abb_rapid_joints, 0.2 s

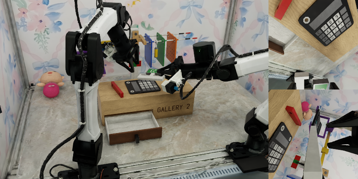R joints 54 63 38 10 2 -102, 234 -4 255, 61 75 -24, -2 32 95, 10. L joints -28 97 108 -83 20 -81, 285 91 271, 8 -44 -89, 74 -57 35, 40. Camera -658 297 701, 85 -19 -49, -21 -98 0
T_ROB_R: MoveAbsJ [53.8,62.6,38.4,10.4,2.3,-102.3], vmax, fine, tool0;
T_ROB_R: g_MoveTo 9.8;
T_ROB_L: MoveAbsJ [-27.6,97.0,108.0,-83.2,20.5,-80.6], vmax, fine, tool0;
T_ROB_L: g_MoveTo 40.1;

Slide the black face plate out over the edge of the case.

T_ROB_R: MoveAbsJ [46.5,56.1,26.7,25.2,-2.7,-86.1], vmax, fine, tool0;
T_ROB_R: g_MoveTo 0.0;
T_ROB_L: MoveAbsJ [-27.8,98.9,110.9,-83.8,18.9,-82.5], vmax, fine, tool0;
T_ROB_L: g_MoveTo 38.3;
